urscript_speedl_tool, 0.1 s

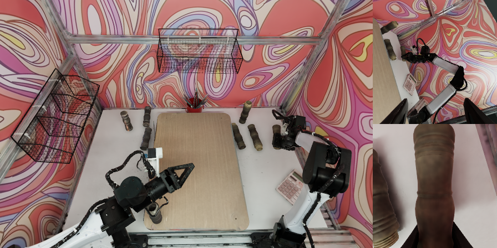R 476 842 557, 3 89 45, 97 9 -24, 36. L 7 566 281, 82 -5 57, 20 -91 -36, 69. Camera 894, 0 78 63, 100 -1 0

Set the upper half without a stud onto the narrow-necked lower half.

speedl(in_tool([-0.048, -0.092, -0.100, 0.17, -0.02, -0.17]), a=5) # right
rq_move(170) # right
speedl(in_tool([0.000, 0.000, 0.000, -0.01, -0.01, 0.03]), a=5) # left
rq_move(56) # left
